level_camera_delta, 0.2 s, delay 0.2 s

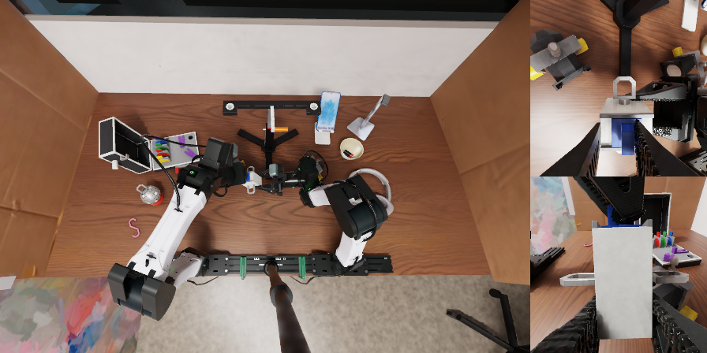R -10 776 257, -100 8 -4, -4 -1 100, 36. L -62 712 258, 40 85 34, 90 -43 1, 26. Camera 902, 2 94 33, 100 -2 0

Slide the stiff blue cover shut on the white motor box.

R501500502500502500464 L498473496501499500499
